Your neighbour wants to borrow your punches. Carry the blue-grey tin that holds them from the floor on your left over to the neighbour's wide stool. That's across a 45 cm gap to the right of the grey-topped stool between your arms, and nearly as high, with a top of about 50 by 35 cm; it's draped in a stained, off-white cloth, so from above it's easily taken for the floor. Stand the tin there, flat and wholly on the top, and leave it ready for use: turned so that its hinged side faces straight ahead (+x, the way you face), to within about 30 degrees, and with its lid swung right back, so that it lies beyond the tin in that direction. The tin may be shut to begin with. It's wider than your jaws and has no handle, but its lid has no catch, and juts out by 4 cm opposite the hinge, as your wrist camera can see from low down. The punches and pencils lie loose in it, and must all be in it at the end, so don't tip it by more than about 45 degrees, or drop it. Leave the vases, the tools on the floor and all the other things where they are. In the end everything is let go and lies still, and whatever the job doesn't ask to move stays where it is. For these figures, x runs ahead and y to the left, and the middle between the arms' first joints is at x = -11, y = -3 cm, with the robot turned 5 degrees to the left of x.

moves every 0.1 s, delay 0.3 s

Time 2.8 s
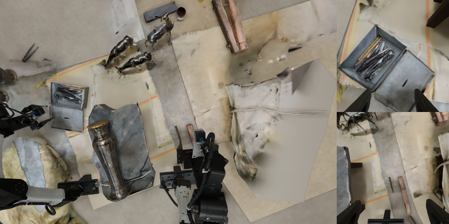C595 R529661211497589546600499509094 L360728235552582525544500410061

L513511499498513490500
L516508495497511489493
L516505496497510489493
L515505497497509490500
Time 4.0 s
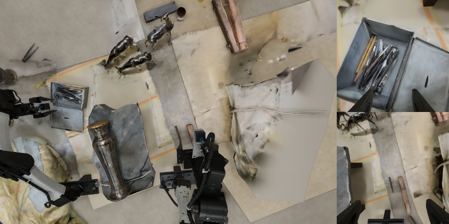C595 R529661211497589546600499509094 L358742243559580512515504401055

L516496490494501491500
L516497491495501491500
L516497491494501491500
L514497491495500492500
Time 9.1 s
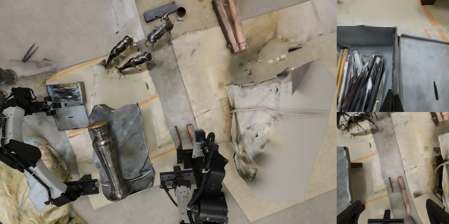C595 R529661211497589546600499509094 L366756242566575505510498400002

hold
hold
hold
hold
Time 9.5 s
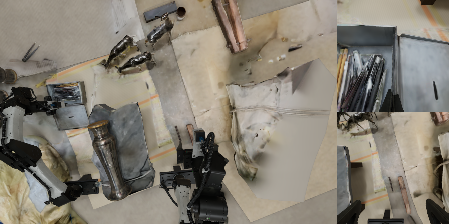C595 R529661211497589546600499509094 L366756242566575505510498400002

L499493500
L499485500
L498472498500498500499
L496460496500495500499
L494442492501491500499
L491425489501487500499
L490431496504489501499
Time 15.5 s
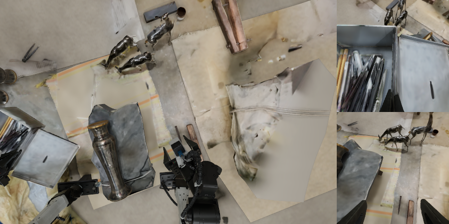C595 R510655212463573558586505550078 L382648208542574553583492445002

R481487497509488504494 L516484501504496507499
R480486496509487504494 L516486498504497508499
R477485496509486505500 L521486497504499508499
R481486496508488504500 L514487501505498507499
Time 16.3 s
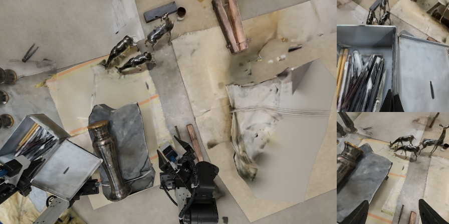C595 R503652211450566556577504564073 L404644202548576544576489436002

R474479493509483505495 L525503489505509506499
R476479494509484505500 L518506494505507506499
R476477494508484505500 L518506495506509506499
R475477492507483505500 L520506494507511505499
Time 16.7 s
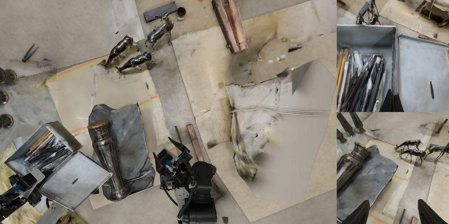C595 R499651210444564553571504570070 L413642195553575541568492427002

R477479491506484505500 L518504498508510505499
R476481487505484504495 L520504496509512504499
R475482484503483504495 L523505495510514503499
R477483484502484504500 L521504499510512503499
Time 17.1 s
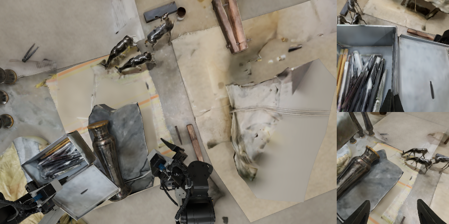C595 R493647209436559548561501579068 L422645185558576528554490417002

R478484483501484504500 L524503498510513502499
R477484481500483504500 L527503498511514501499
R478485482500484503500 L524503502511512501499
R477485481499484503495 L526504500511513500499
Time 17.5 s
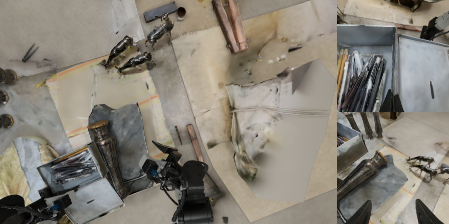C595 R488643208429557542551499586064 L429648175561577517539489409002

R475486479499483503495 L528504499512514499499
R478487480498485503500 L526503502512512499499
R475487478498484503500 L527502501511512499499
R472487476498482502500 L529502500511512498499
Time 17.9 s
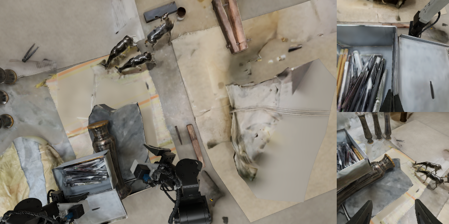C595 R482640206424556534539498592061 L436651167563577505522489403002

R464487474498480501500 L530503501511512498499
R461489473498480500500 L529504502511511498499
R459494473497483498495 L521501511511505498499
R461499476497486496495 L517499518511501497499
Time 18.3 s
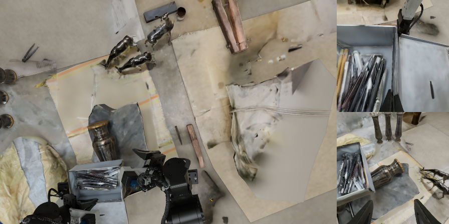C595 R474636202420556522526498597059 L443654160564577494504489401002

R474501483497492496500 L513497522510498497499
R479505489496496495500 L512497522510498498499
R483506492496499494500 L511497521510498498499
R481505491497499495500 L511497521510498498499
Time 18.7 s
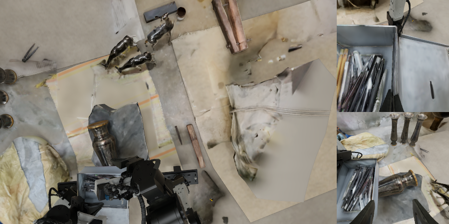C595 R460634196418557506505497600055 L446655156563577488495489401002

R485505493497500495500 L511497521509498498499
R489504495498500496500 L509498519508498499499
R490502497499500497500 L508499515506498499499
R490502496499500497500 L506499511505498499499
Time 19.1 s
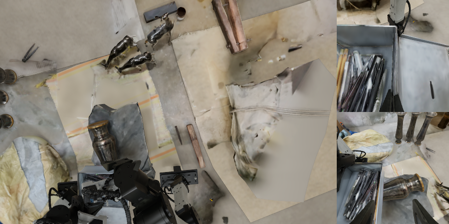C595 R454636193420560502501498600055 L447655156564576490494491401002

R491501496499500497500 L503497506504499499499
R491501496 L501498502
R491501496498500497500
R492501496498500498500
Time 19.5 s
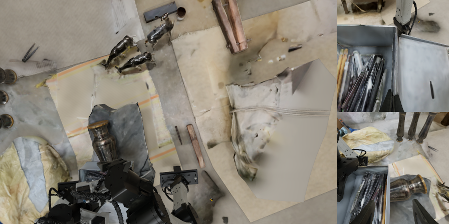C595 R450637192422563501500499600055 L449655161565576495496497400002

R495501497
R499502497498501498500
R499501497
R499501497
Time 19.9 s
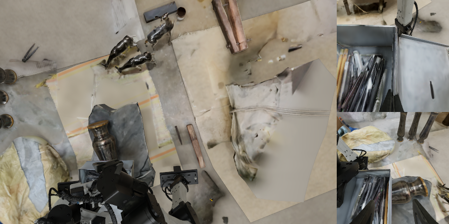C595 R447637192423564500499498600055 L450654161565576496496499400002

R499500497
R500500498
hold
hold
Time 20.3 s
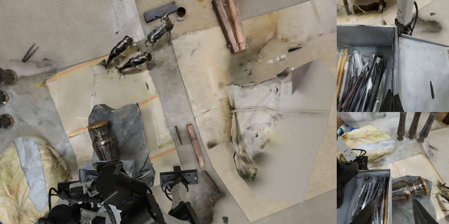C595 R447638192424565501500499600055 L450654161565576496496499400002

hold
hold
hold
hold
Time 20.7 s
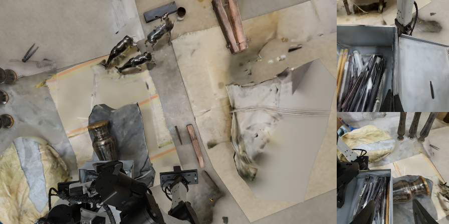C595 R447638191424565500500500600055 L450654161565576496496499400002

R500512498500500497500
R499522497500501495500
R500523497500501495500
R500517499503502498500
R501508502506502502500
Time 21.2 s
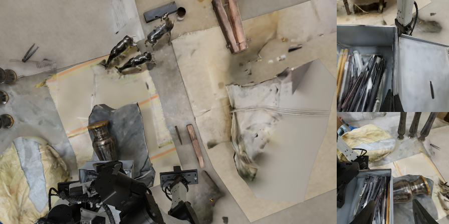C595 R447640191426567499500501600055 L450654161565576496496498400002

R501505500506501503500
R500503502506501504500
R498499503506501504500
R498500503506501504500
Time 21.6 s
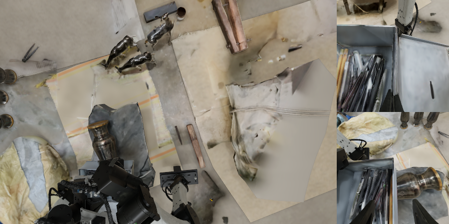C595 R447649189431573497501505600055 L450654161565576496496498400002

R498499502506500505500
R500500501505500505500
R499500501505500505500
R499500502505500505500
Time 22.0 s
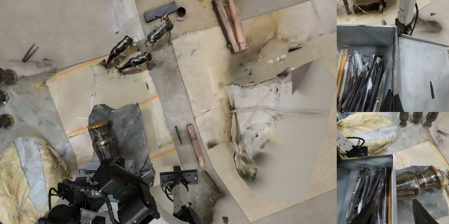C595 R447652190432573498501504600055 L450654161565576496496498400002

R499498502505500505500
R499495502505500505500
R499493501505500505500
R500492501504500504500
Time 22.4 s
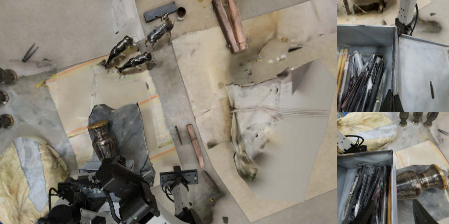C595 R447655189432573498501504600055 L450654161565576496496498400002

R500493500504500504500
R500493500504500503500
R500496501502500502500
R499498501
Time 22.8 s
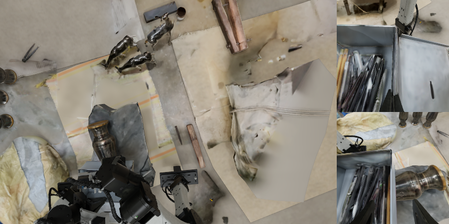C595 R447655190431572499501503600055 L449654161565576497496499400002

hold
hold
R500502501
R500502501
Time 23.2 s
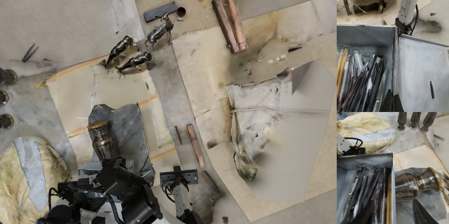C595 R447653190429570501501500600055 L449654161565576497496499400002

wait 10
R500501500500500500460
R500501500500500500460
R500500499500500500466
R500500499500500500485
hold
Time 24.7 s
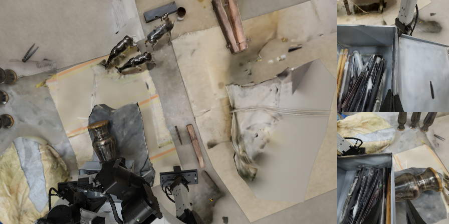C595 R447653190429571501501500600025 L449654161565576497496499400002

hold
hold
hold
R500499500
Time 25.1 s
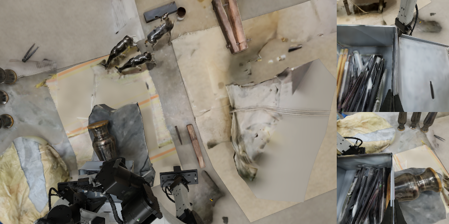C595 R447653190429570501501499600002 L449654161565576496496499400002

R500498500
R500496500 L501498501499500500533
R500493500 L501497501499500500533
R499490499 L498486499498499498525
R497479494500498506499 L493488497493498501505
R496471490501497509499 L493497496490498504500
R502466494501499511499 L489499497487496504508
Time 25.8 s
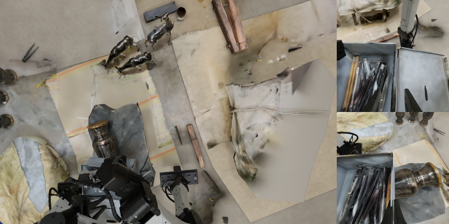C595 R448657192434575503504500600002 L451647162572570501495506400034

R508464499501502511499 L486505498483494505508
R510462500501503512499 L485507499482493505500
R519459507502507512499 L482513499481490503510
R526455510503509512499 L479521499480487502510
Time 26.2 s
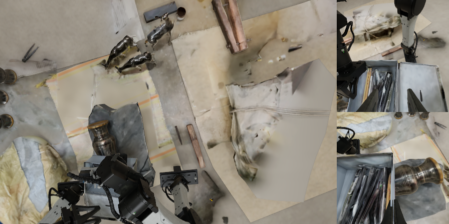C595 R449659193437578503506501600002 L450632161581558506497516401043

R524453507504508513499 L479525499480487503505
R528451505505510513499 L481526501482486502512
R530451503505510513499 L483529507483485502512
R535450504505512513499 L483533513482483503506
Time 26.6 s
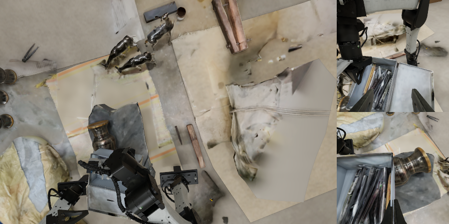C595 R456659199439579509516502599002 L445625161586550513506514401054

R524451498506508513499 L489533514482487505500
R523453496506508512499 L489534515483487505512
R526455496506509512499 L486537516482485505512
R531456497506511512499 L482539518482482505507
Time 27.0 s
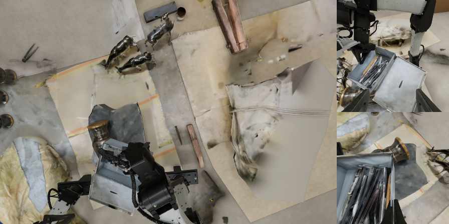C595 R467657207441579519532501595002 L438623159587543523519513403065

R537456500507514512499 L480537516483482505511
R535457499508514512499 L481538517483482505511
R533460497508513511499 L482540520482482505505
R533463497508514511499 L483540520482483505507
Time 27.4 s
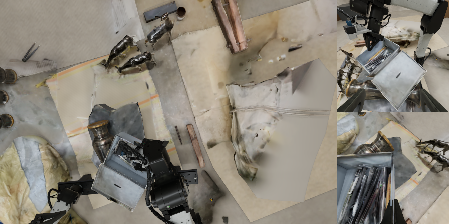C595 R478655212445579527545501589002 L433623161586540533531511406080

R533466497507514510499 L484540522481483506507
R531468497507514510499 L485540521481484506500
R531472498506513509499 L488539519482487506500
R531473499507514509499 L491539518482490506500
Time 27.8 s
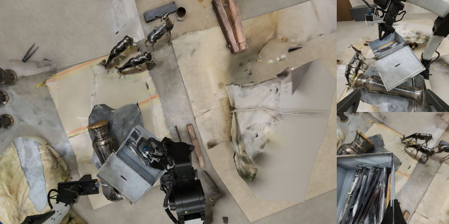C595 R493652216450577539561499579002 L428623161582536544543511410092

R530473499507513508499 L493539517482492506500
R530473499508514508499 L495539516482493506500
R530474499509514507499 L496538515482494506500
R529474500509514507499 L496537514482494506500
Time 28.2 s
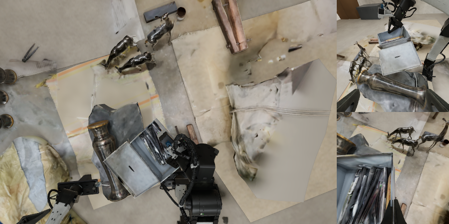C595 R505651219458577547574499568002 L426623162580536549548510413093

R530474500510514506499 L496533512484494505500
R530474502511515506499 L496527509486495505500
R528474503511514505499 L497520503489497503500
R530474504512514504499 L498511499493499502500
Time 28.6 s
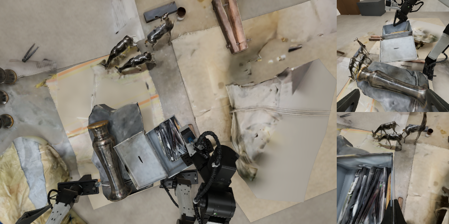C595 R521652221468578554586500551002 L425627164578540549551507414093

R532473506514515504499 L499506496497500501500
R531473507514514503499 L499502496
R533475508514515502499 L500500498
R534474507515515501499 L501499498
